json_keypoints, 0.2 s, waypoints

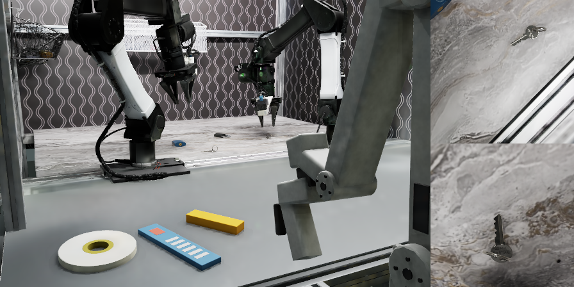R 236 -204 53, -6 -5 -100, 66 75 -8, 35. L 98 162 165, 11 -26 -96, -72 -69 10, 37. Camera -944 541 271, 89 -41 -21, -42 -91 0
{"right": {"points": [243.1, -197.8, 172.4, 218.2, -224.7, 54.9, 254.4, -183.4, 50.6]}, "left": {"points": [84.5, 192.9, 279.7, 77.7, 142.4, 167.4, 118.5, 181.8, 161.7]}}

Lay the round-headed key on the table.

{"right": {"points": [241.2, -197.9, 155.2, 216.6, -225.0, 37.6, 253.3, -182.8, 33.5]}, "left": {"points": [82.7, 192.9, 284.7, 76.8, 137.5, 174.8, 117.8, 175.3, 167.9]}}
